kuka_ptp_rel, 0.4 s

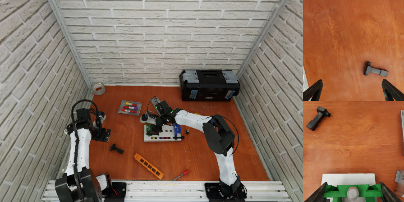R joints 41 122 87 -23 -32 -41, 329 98 65, -2 70 -72, 100 2 0, 76. L joints 19 68 53 -55 11 28, 250 357 133, 36 -7 -93, -18 -98 0, 93. Camera -118 80 895, 62 0 -78, 0 -100 1

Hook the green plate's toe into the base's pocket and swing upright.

R: PTP_REL {A1 -1.96, A2 -1.24, A3 -7.48, A4 12.08, A5 -5.61, A6 2.60}
R: GRIP(34.7)
L: GRIP(93.3)
